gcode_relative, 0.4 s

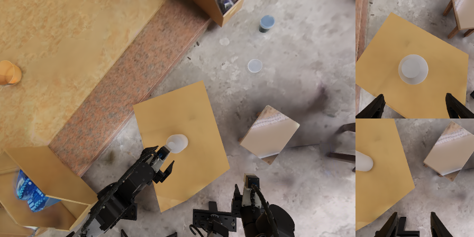R 249 -337 419, 43 0 -90, 0 -100 0, 43. L 343 -49 398, 43 -36 -83, -65 -76 -1, 82. Camera 450 -202 1021, 6 16 -99, 2 -99 -16

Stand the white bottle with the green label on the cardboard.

T2 G91 G1 X-0.4 Y-0.3 Z1.2 A-0.1 B-0.1 C0.0 S83.2
